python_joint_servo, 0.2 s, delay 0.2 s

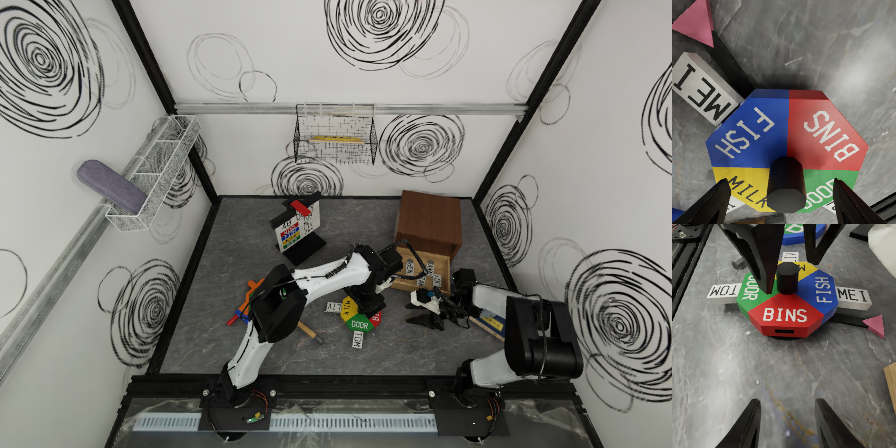R joints -6 86 32 -38 -59 -91, 204 -182 57, 8 85 -53, 100 -10 0, 38. L joints -58 121 100 -69 0 -3, 225 -35 72, 0 0 -100, -80 -60 0, 77. Camera -137 52 894, 64 -1 -77, 0 -100 1
right.servo_j([-0.110, 1.496, 0.560, -0.667, -1.022, -1.593])
right.gripper.move(0.038)
left.servo_j([-1.004, 2.109, 1.749, -1.211, 0.000, -0.057])
left.gripper.move(0.077)

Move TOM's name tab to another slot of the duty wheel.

left.gripper.move(0.055)
